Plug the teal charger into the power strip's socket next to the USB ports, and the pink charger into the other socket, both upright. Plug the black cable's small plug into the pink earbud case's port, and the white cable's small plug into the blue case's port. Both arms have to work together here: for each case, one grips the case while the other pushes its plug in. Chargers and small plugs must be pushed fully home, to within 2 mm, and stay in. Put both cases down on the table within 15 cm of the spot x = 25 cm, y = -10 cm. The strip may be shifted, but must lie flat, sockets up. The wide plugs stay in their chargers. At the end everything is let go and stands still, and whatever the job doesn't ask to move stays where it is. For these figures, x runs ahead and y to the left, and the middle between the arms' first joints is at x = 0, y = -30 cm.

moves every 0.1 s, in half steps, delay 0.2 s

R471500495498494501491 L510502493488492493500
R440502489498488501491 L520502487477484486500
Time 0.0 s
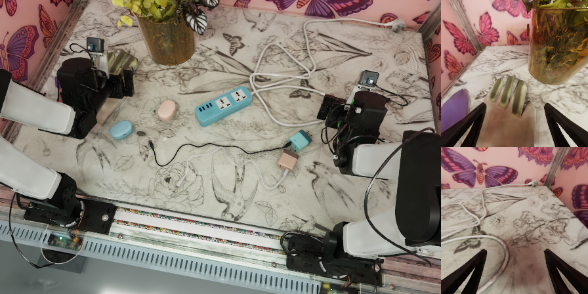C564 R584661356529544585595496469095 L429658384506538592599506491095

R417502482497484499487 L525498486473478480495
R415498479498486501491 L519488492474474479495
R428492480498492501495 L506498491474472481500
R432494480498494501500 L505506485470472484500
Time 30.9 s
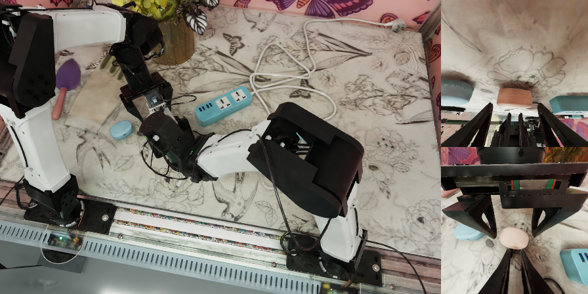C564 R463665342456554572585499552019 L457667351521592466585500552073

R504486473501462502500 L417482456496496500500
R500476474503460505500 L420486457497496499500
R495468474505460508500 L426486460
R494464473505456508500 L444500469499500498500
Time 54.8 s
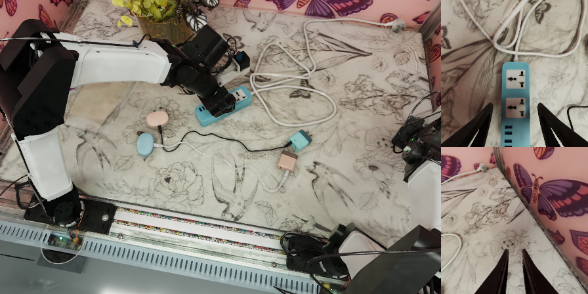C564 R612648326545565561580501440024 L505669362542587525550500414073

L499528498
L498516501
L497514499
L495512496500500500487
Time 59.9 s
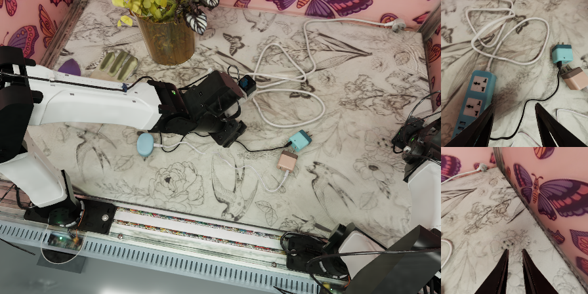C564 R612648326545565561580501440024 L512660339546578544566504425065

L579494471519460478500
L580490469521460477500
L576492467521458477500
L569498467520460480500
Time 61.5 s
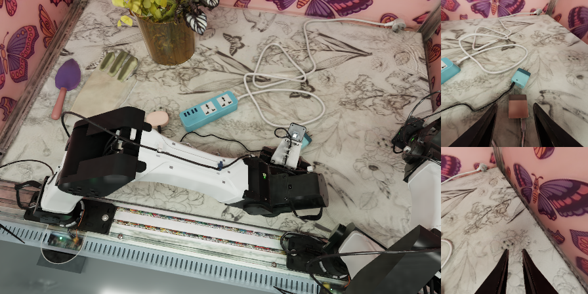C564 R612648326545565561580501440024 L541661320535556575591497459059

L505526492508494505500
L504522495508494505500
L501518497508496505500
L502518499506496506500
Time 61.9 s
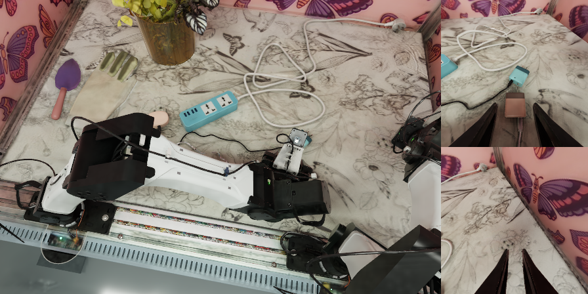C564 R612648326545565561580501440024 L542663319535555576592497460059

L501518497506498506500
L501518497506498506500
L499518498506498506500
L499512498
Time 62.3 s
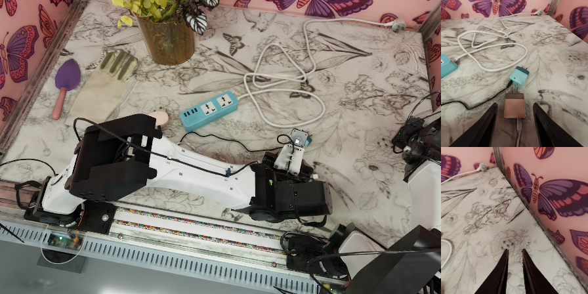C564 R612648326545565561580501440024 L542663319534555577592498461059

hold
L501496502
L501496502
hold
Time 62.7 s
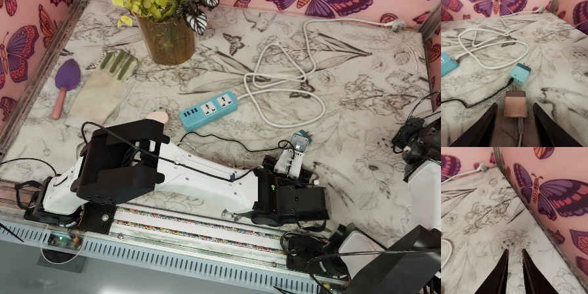C564 R612648326545565561580501440024 L542665319532554578592500462059

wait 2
L500516500
L501532502
L501544502
L498552501
L496548500
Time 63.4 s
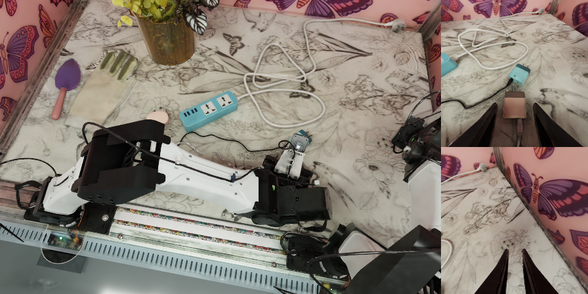C564 R612648326545565561580501440024 L542667319533553578592499462059

L494540499
L496528500
L496524500
L496520500498500501493
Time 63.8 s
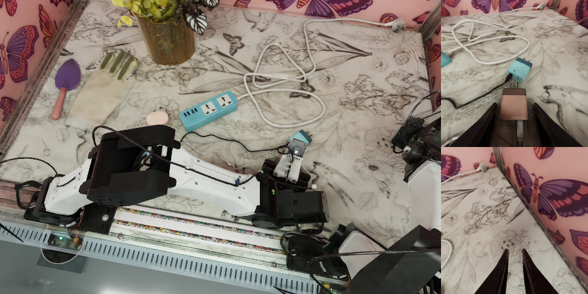C564 R612648326545565561580501440024 L542671319532553578592500462059

L493520500499500503493
L493520500
L493518500
L493516500
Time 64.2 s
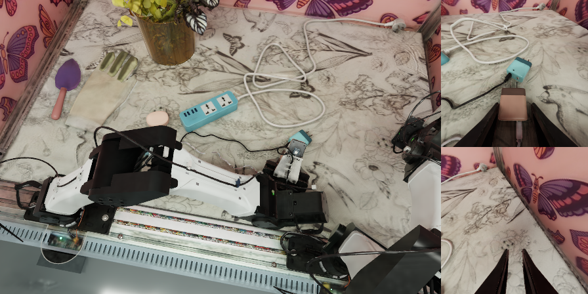C564 R612648326545565561580501440024 L543672319533553578592499462052

L493514500
L494510499498500501460
L497504499500500500460
L500500500500500500460
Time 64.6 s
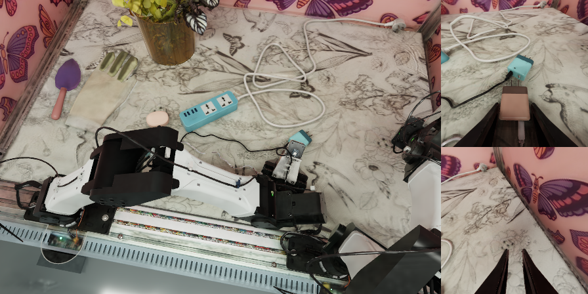C564 R612648326545565561580501440024 L542673319532554578592500462040

L500498500500500500460
L496476493498502501460
L494452487
L486438493499512513490
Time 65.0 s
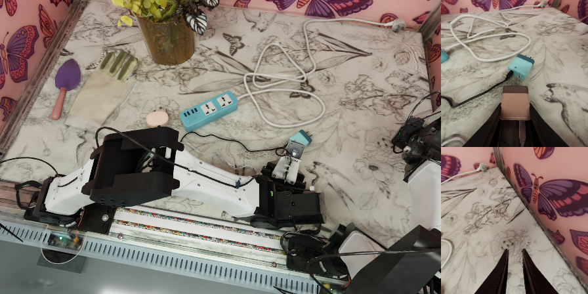C564 R612648326545565561580501440024 L542673319532553578593500462040

L478424500498522523490
L478422510498530530490
L482428516497536533490
L483442525497538535490
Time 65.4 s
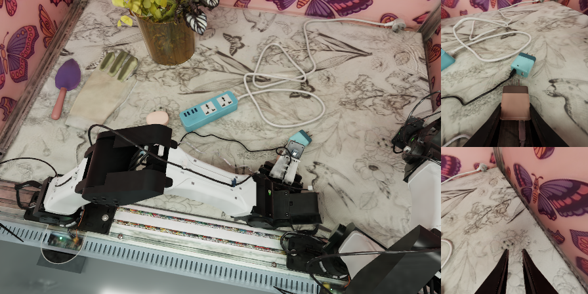C564 R612648326545565561580501440024 L538669318532558575588511454040

L481456529496540541490
L480458525496544541490
L483456521496546541490
L481452519494546539490
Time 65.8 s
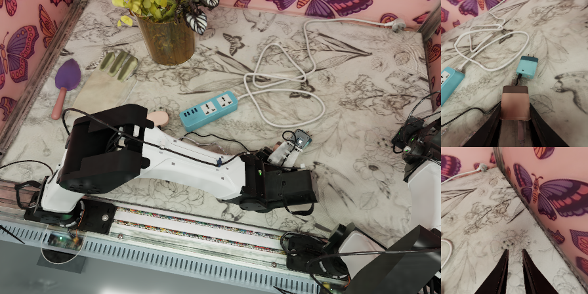C564 R612648326545565561580501440024 L534667323531566569575527440040

L484450520496546538490
L483450521496546538490
L483448521495546537490
L485444521495546537490
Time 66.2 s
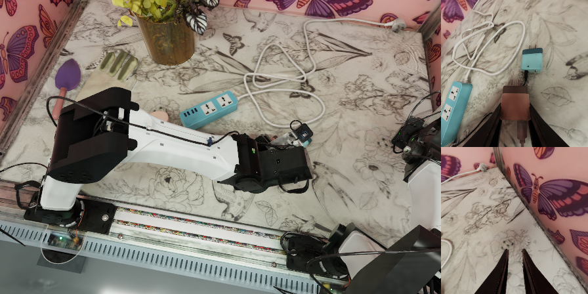C564 R612648326545565561580501440024 L530666327528574561555540427040

L485440521495546537490
L485440521497546535490
L481440522497544535490
L479442523495544537490
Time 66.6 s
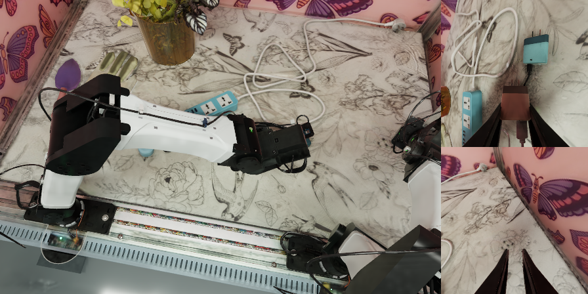C564 R612648326545565561580501440024 L528665331523580556534547418040

L479442523495544537490
L479444523495544537490
L475454521494546539490
L474462519493546540490
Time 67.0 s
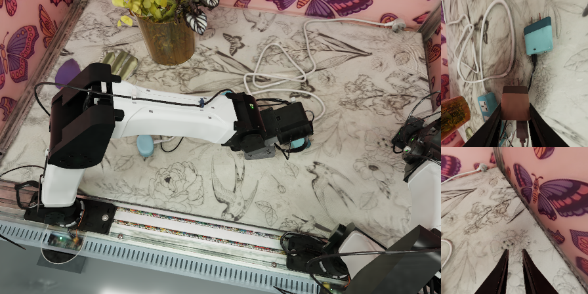C564 R612648326545565561580501440024 L525660336517584551508550414040

L473472520492544543490
L471480521493544545490
L468482521492544546490
L467480519492544546490
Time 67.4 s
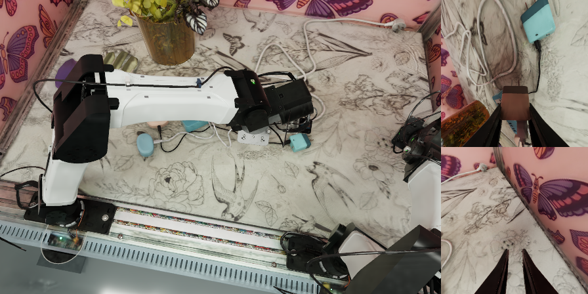C564 R612648326545565561580501440024 L522656340510587547482548414040

L467476519492544546490
L465476520492544546490
L464476521492542546490
L462476522492542546490
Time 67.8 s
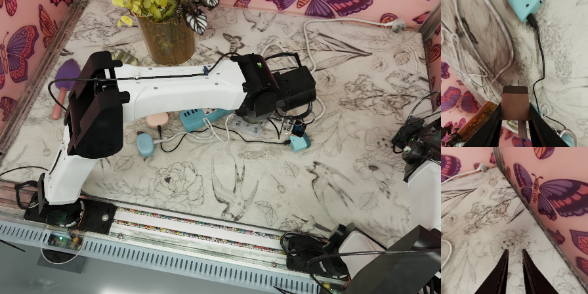C564 R612648326545565561580501440024 L519655344500589545456540420040

L459474524494542547490
L457474526495542548490
L457472526495542548490
L457472526495542548490
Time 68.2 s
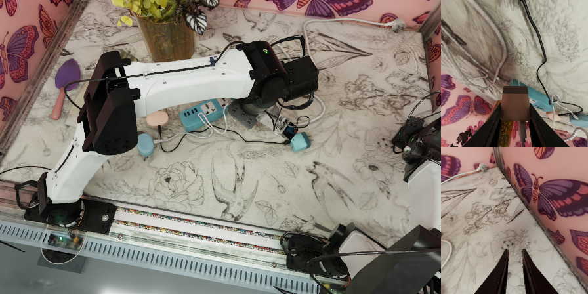C564 R612648326545565561580501440024 L516654349490589544435528429040

L455472527494542549490
L452480533495536544490
L453486538495530537490
L457490533494522528490
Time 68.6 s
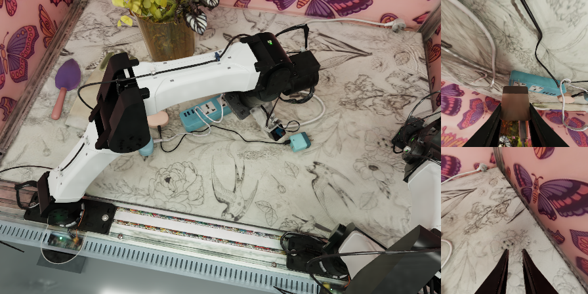C564 R612648326545565561580501440024 L511652354480586547418512444040

L464496528496514519490
L468502521495508515490
L474506515497506509490
L481500515498504504490
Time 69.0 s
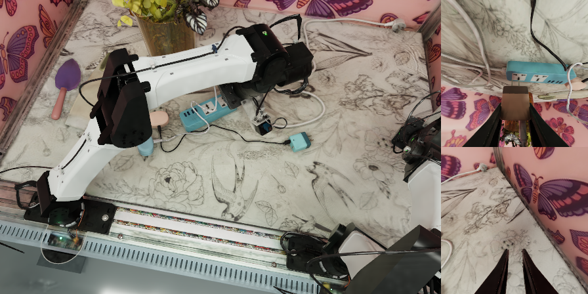C564 R612648326545565561580501440024 L507653358476585548414504449040

L486494511
L490486511
L493486507500502496490
L489490505501502494490
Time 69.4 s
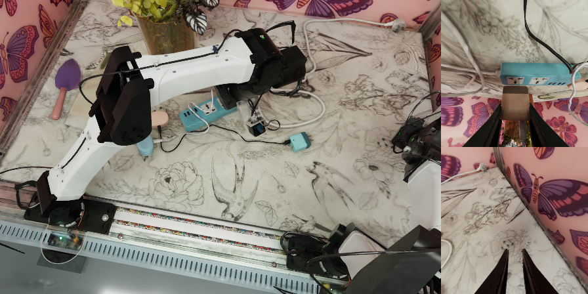C564 R612648326545565561580501440024 L506656360474584547413502450040

L491486504
L492484503
L494484502
L493484500
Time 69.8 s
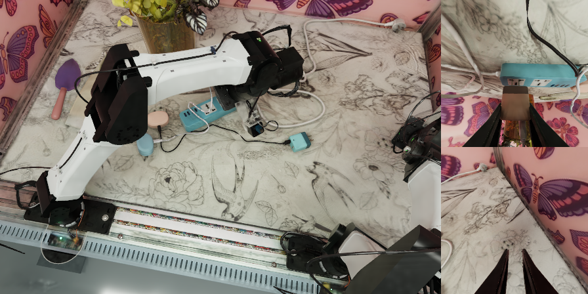C564 R612648326545565561580501440024 L505657361475584549413503451040

L491484501
L491484501
L493486500
L494486499
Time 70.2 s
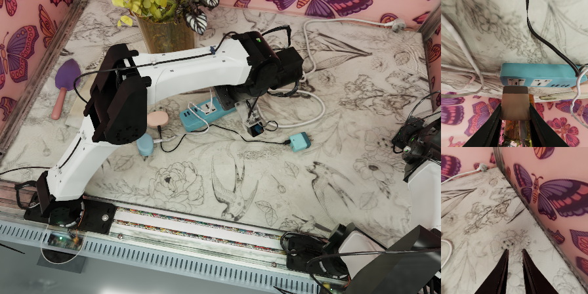C564 R612648326545565561580501440024 L505657361476584549413504451040

L496486498
L500486496
L501486494
L501490497
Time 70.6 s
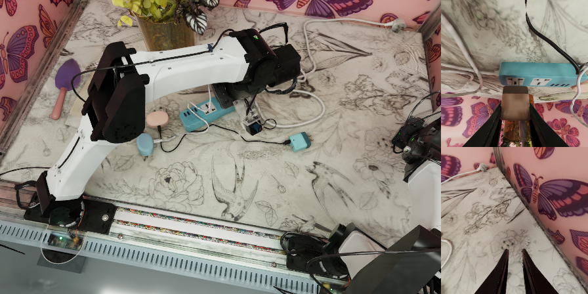C564 R612648326545565561580501440024 L504657361476584548413504450040

L501494497
hold
hold
hold
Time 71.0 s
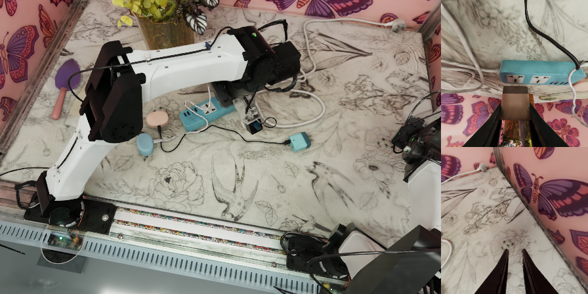C564 R612648326545565561580501440024 L504656361477585548413504450040

hold
hold
hold
hold
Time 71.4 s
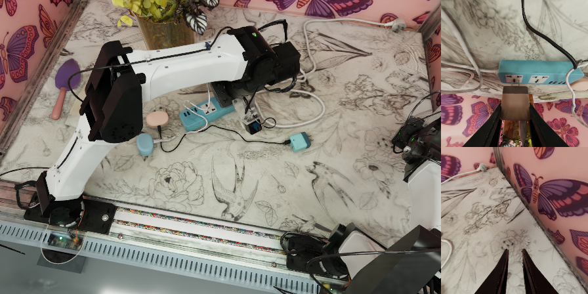C564 R612648326545565561580501440024 L504656361476585548413504450040

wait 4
L501506502501500502490
L503508505504502502490
L502508503
L500508504
L500508504
L500508504
L500508504
L499508503
L499510503
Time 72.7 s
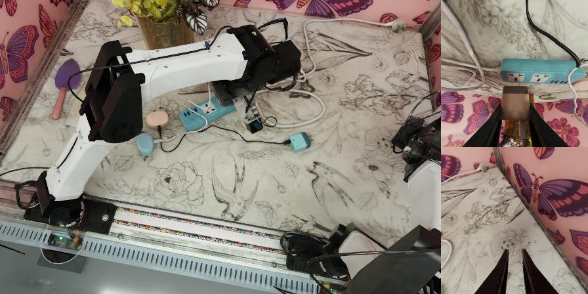C564 R612648326545565561580501440024 L505655362477584549413505451040

L498510501
L497510499
L497510499
L499508498
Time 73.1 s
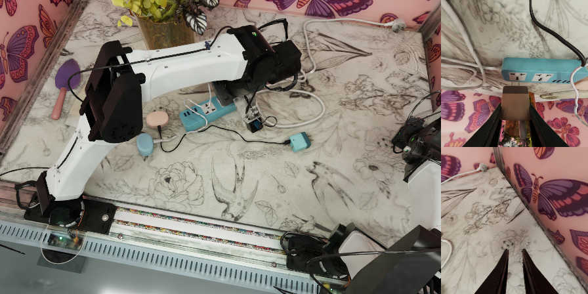C564 R612648326545565561580501440024 L505655362477584550413505451040

L499506498
L499504498
L499504498
L499504498
L500504500
L500504500
L499504498
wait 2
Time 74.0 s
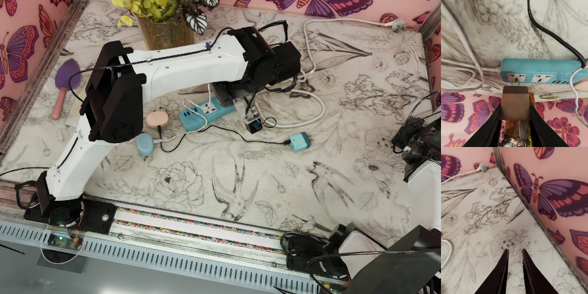C564 R612648326545565561580501440024 L504656362476584550413505451040

hold
L500500496
L500498493
L500498493
L500498496
hold
L497498499
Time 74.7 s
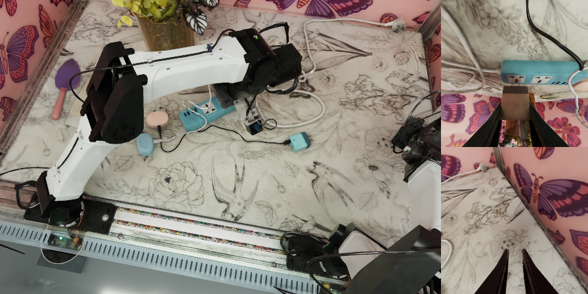C564 R612648326545565561580501440024 L505656361477584550412504452040

L497498499
hold
hold
hold
hold
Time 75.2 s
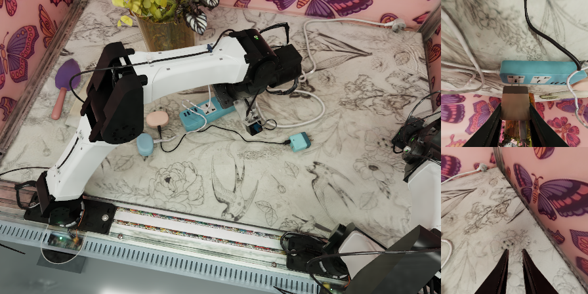C564 R612648326545565561580501440024 L505656361476584550413504451040

hold
L500502500
L500504500
L500508500
L503510501498500501490
L503510501
L504512502
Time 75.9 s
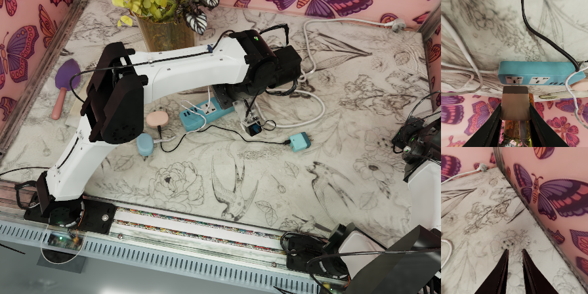C564 R612648326545565561580501440024 L504657361475584549413503451040

L506508501
L506508501
L506508501
L506506501
L506506501
L506506501
L506506501
L506506501
L506506501
L504506500
L503506501
L503506501
L502506499
L502506499
L502506499
L500506500
L502506499
L502504499
L502504499
L500504500
L500504500
L500498500
L500490500
L500484500
L500478500
L503478501502500499490
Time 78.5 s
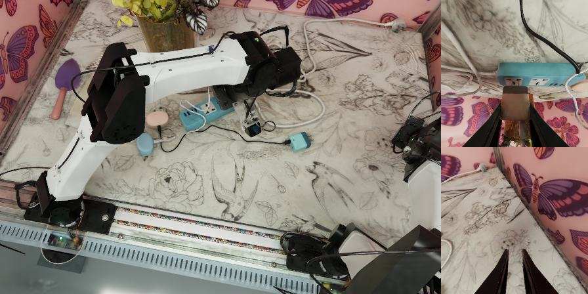C564 R612648326545565561580501440024 L504657361475584549413502451040

L503476501502498496490
L503480501
L501480502
L499472503505498497490
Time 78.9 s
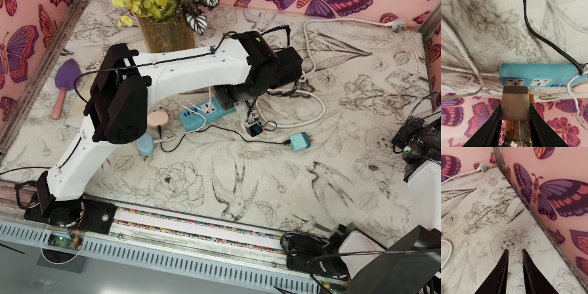C564 R612648326545565561580501440024 L505659361475584548413503451040

L499466503507500496490
L499464503507500496490
L498464504505500497490
L495464503
L495464503
L497464502505500497490
L499466503505500497490
L499466503505500497490
L498468504505500497490
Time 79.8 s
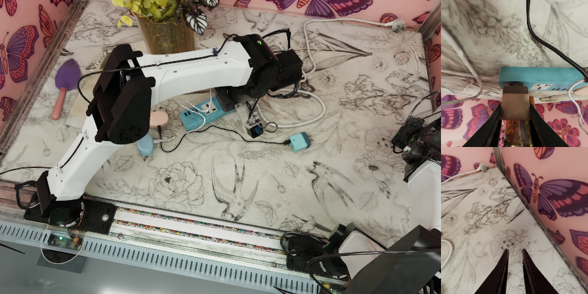C564 R612648326545565561580501440024 L505660361475584548413502451040

L497474502
L497482502
L497492499
L496502498
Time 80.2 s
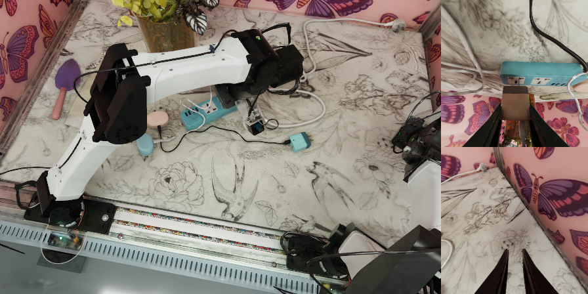C564 R612648326545565561580501440024 L506655362477583550413506451040

L496506498
L499506498
L499506498
L499506498
